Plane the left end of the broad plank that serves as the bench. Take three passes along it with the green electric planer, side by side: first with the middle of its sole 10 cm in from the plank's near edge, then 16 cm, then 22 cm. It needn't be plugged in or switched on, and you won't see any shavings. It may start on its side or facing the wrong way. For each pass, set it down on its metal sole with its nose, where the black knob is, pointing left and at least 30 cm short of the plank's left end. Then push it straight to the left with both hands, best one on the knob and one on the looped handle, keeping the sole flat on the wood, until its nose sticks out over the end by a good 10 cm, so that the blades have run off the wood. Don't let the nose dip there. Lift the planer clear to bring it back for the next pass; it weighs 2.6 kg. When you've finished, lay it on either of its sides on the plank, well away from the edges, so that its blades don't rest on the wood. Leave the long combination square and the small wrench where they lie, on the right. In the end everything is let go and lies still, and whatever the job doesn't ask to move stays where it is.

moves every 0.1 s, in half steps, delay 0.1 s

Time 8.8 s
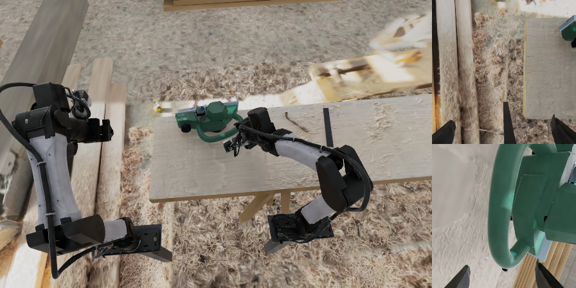C560 R518707386457569559461427556060 L403659354498588547600499508092

R496500499
hold
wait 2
R492520515
R487534527500498500500
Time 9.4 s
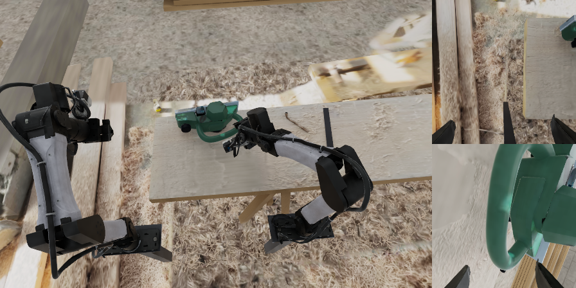C560 R517707386457567560461426555060 L403659354498588547600499508092

R489544531
R491526526
R491512526
R489502526
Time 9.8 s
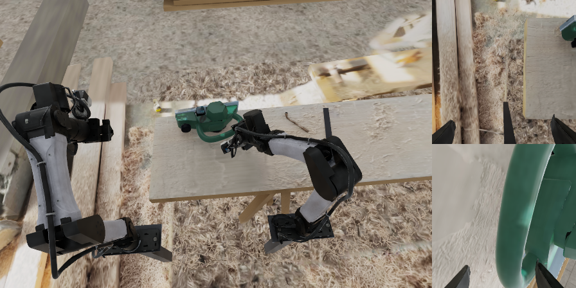C560 R515716389458570558458429556060 L403659354498588547600499508092

R487502527
R487498527
R489496526
R490492522
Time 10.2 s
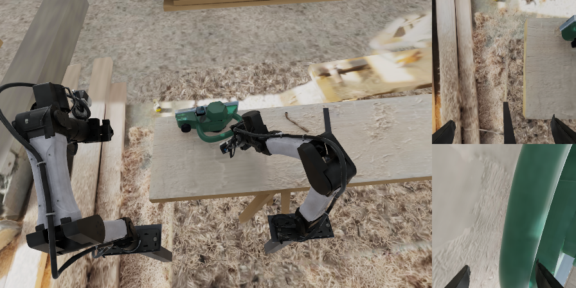C560 R514719391458570558459428556060 L403659354498588547600499508092

R490492522
R490496522
R488496523
R491492519
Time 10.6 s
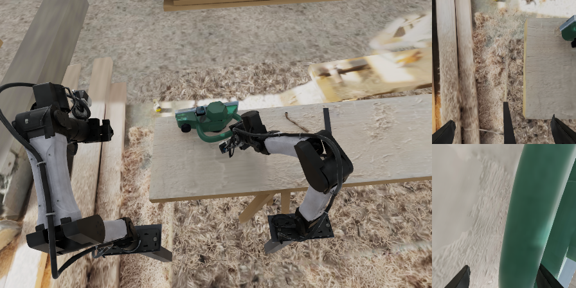C560 R514721392458569558459428556060 L403659354498588547600499508092

R493488517
R494486514
R494486514
R494486514
R494486514
R494486514
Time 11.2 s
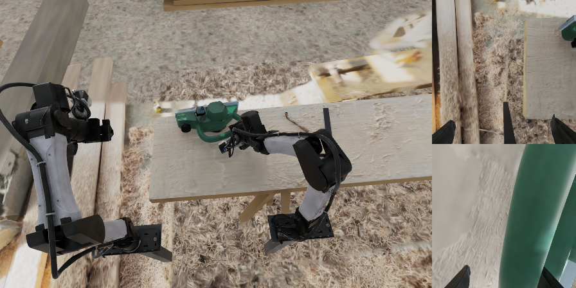C560 R513721392458569558459428556060 L403659354498588547600499508092

R494486514
R497488509
R499494504
hold
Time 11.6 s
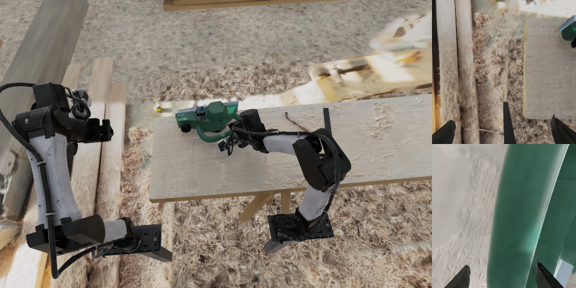C560 R513719394457568559459427555060 L403659354498588547600499508092

hold
hold
hold
hold
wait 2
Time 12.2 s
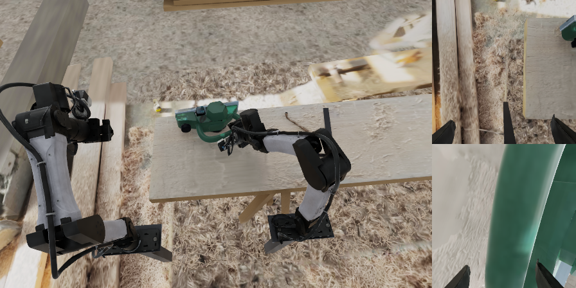C560 R512719394456568559459427555060 L403659354498588547600499508092

hold
R500500500500498500460
R500500500500498500460
R500500500499500498461
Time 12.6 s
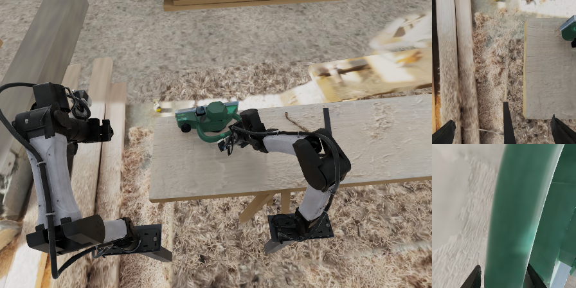C560 R512719394456568559459427555038 L403659354498588547600499508092

R502502499499500498463
R503502501500500500463
R502502499500500500463
R496494495496502499490
R493486490491506499490
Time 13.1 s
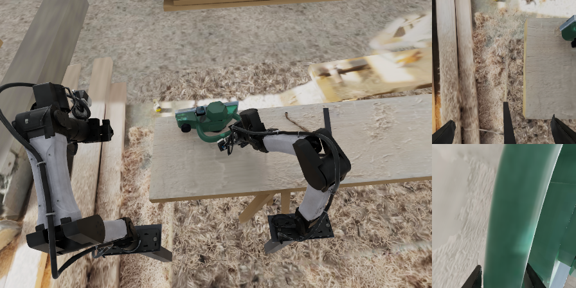C560 R512719394456568558459427555038 L403659354498588547600499508092

R482458483485516500490
R471432473480526504490
R465422463479530506490
R461416454479530513490
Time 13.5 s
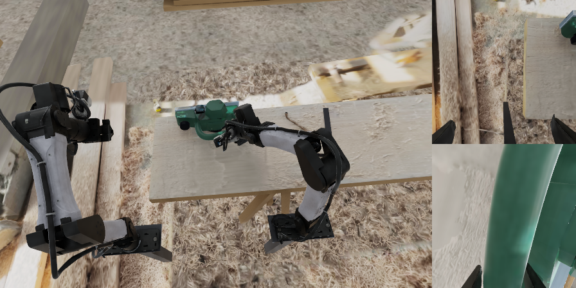C560 R509715391465578552464437569038 L403659354498588547600499508092

R463420447478528515490
R463422447476528516490
R460426445476526518490
R456428447477526520490
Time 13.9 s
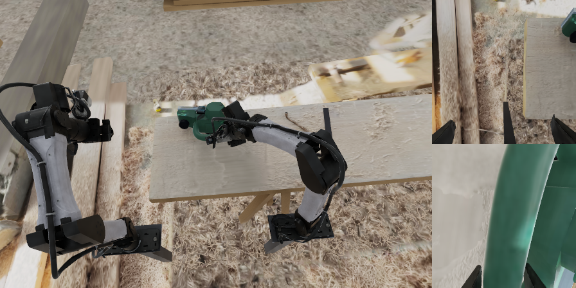C560 R507711382474587541475453584038 L403659354498588547600499508092

R452432446475524522490
R446434448474522525490
R443438451475522527490
R438440450473520529490
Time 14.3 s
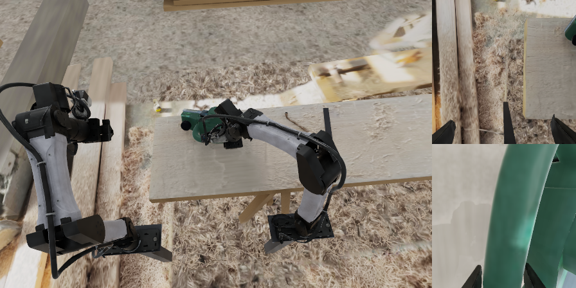C560 R505708375479593530490468594038 L403659354498588547600499508092

R437442446470518530490
R436444442468514533490
R436446440467512535490
R435450438465510536490
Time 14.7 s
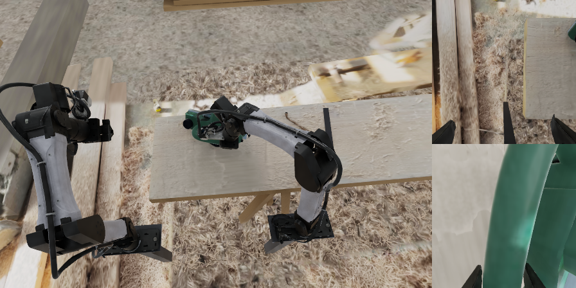C560 R503706371478596519508482598037 L403659354498588547600499508092

R436450440462506539490
R436452442460502542490
R438452448461500543490
R438454450460498546490
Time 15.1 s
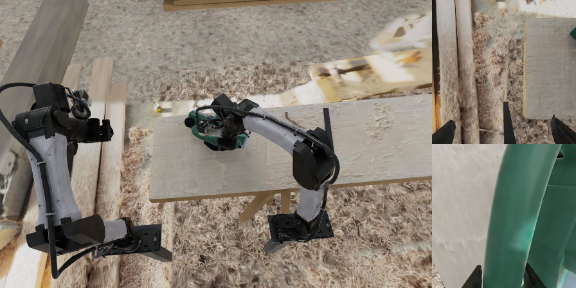C560 R501705368472596507525500597037 L403659354498588547600499508092

R443450457460496548490
R445446465461494550490
R446444475462494552490
R447440485465494555490
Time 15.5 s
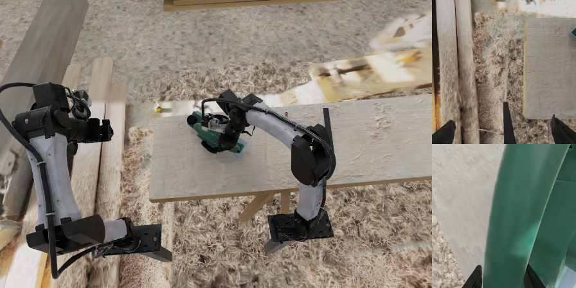C560 R501705366461592492534522591037 L403659354498588547600499508092

R452440494469496556490
R454442500469498556490
R461456502472498551490
R465466500476496545490
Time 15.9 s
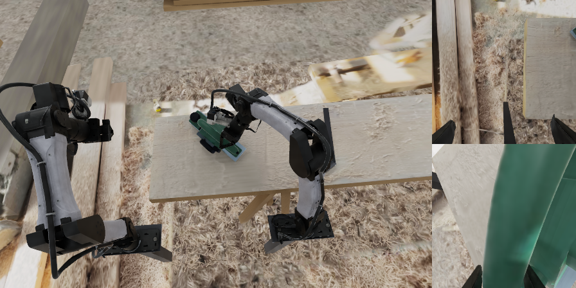C560 R502704369448583480537542583037 L403659354498588547600499508092

R466476498482496537490
R468482497487494531490
R470486497489494526490
R470490497493492523490
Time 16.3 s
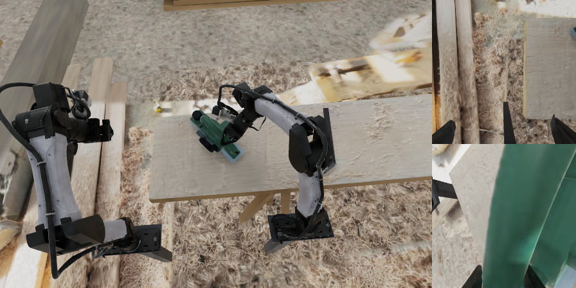C560 R502704370440576475536553577037 L403659354498588547600499508092

R472492496494494521490
R475496499492494521490
R477500501492494521490
R477502501493494519490
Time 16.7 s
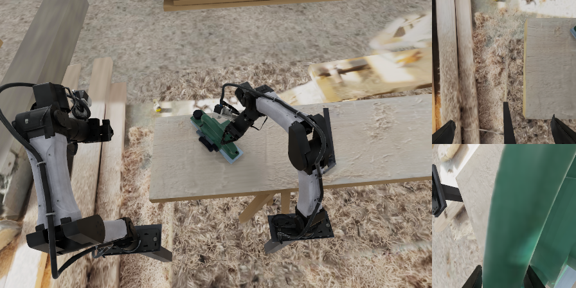C560 R503703371436572473535558573037 L403659354498588547600499508092

R476500497496494516490
R475500495500492513490
R475500493501492510490
R475502493503492510490
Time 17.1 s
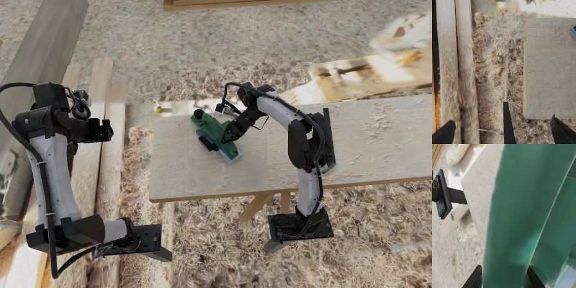C560 R503704371434570472534561572037 L403659354498588547600499508092

R475502493503492510490
R475500493503492510490
R477502493503492510490
R475502493503492510490
R489502499499494511490 L507506523502508499471
R502504506497496511490 L517512547504514499471
R505504511495496512524 L529520568507522496486
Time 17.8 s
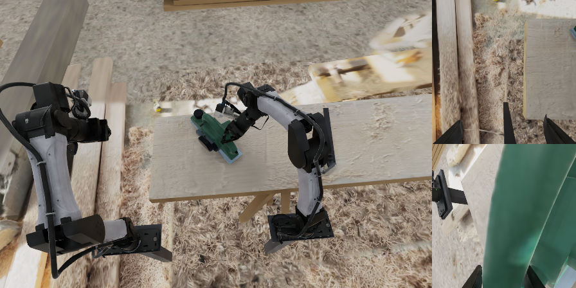C560 R503704372433568471533562571037 L404659356498588548600499506063

R508504512497498509524 L540528576507528496500
R510504512498498507520 L546532576505532494500
R506496505500498506500 L538526549503524495500
R503496503500498506500 L540528548503524495500
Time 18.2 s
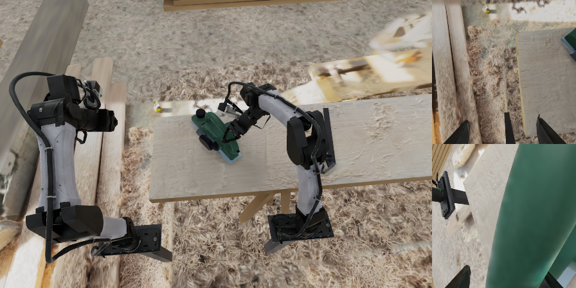C560 R504704373432566469531564570060 L408663369504586551600498495063

R506498505 L546526555505528494500
R506500505 L556534566506532494500
R506502505 L544532547503526495500
R512492505503502501500 L548530542503526495500
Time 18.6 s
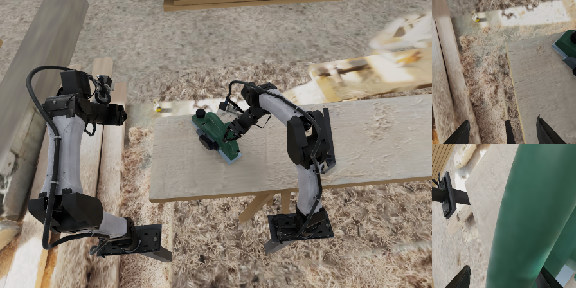C560 R505704374431566469531565570060 L414667378512583554599497483063

R517480507506504498500 L555528548505528494500
R524470509510506497500 L566538559506532494500
R519472509511504496500 L552536540501526496500
R521464506517508493510 L554536533501526496500
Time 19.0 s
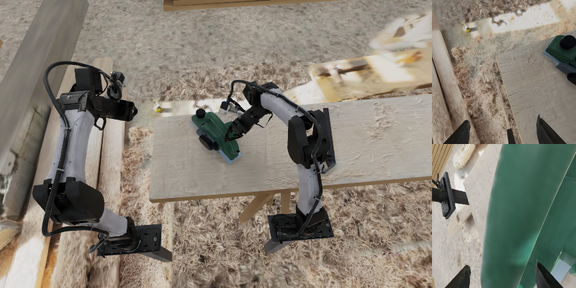C560 R507704375432567471533564570062 L421671387519581555596496472063

R520456504524510489510 L560534540505528494500
R523452501527514485505 L572542549506532494500
R519468494517512486500 L556540531500526494500
R517486488514514483509 L558542526500526494500
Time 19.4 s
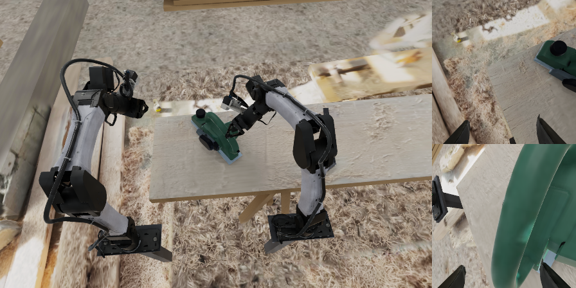C560 R509697377433573483539553575069 L428676393526579555592496462063

R515498489513514481508 L566538532506528494500
R516494483517516480500 L579544538506532494500
R509490482514510485500 L561542521501526496500
R509490481514512483500 L560544519501526496500
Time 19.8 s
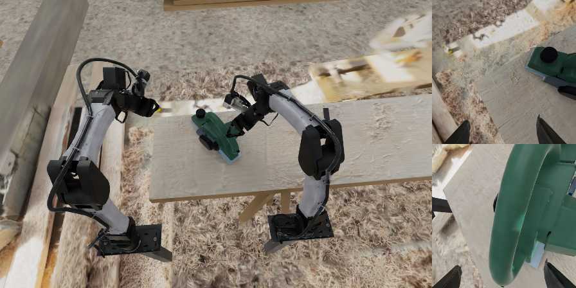C560 R511696377438578493548544576077 L437680399534577555588496452063

R507494483517514482500 L568542523505528494500
R507496481519516480500 L582550527506532494500
R509496482514512483500 L563546514501526496500
R510498484516514483500 L564546510501526496500
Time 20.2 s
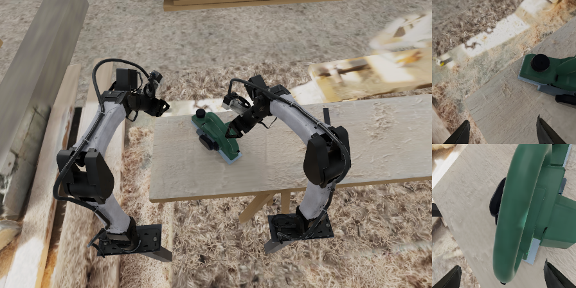C560 R510694376444583504555534577077 L446686404541574554582497442063

R510502486517514482500 L569544514505528494500
R509500481521516479500 L584554516505532494500
R510496484516514485500 L566550503499526496500
R511498488516516485500 L565550501501524496500
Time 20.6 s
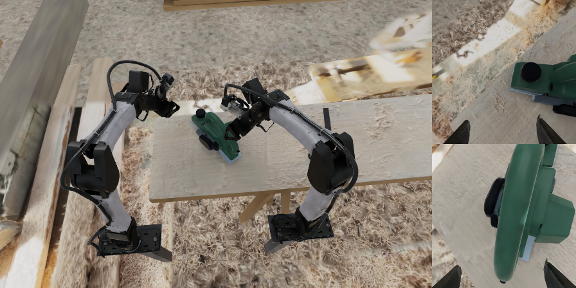C560 R510693375450586514561523576077 L456692407548571551575498434063

R512502490517516482500 L569546506505524494500
R510504484521518479500 L580556507505528494500
R510500486518514484500 L564554497499524496500
R514500490520516483500 L553552496497520497500
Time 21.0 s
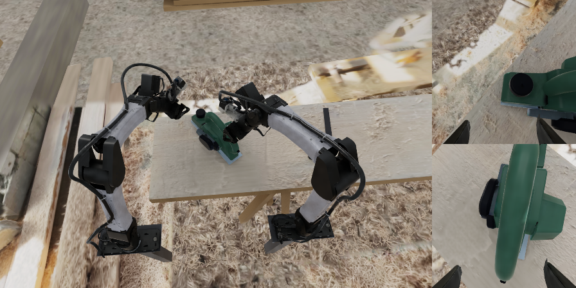C560 R509693374457587524566512574077 L465698410554569549568499427063

R514500491521518481500 L549540502501516496500
R511502488521518481500 L549540504501516497500
R514500491518516484500 L541536498499514498500
R515500493524520482500 L528522496499510498500
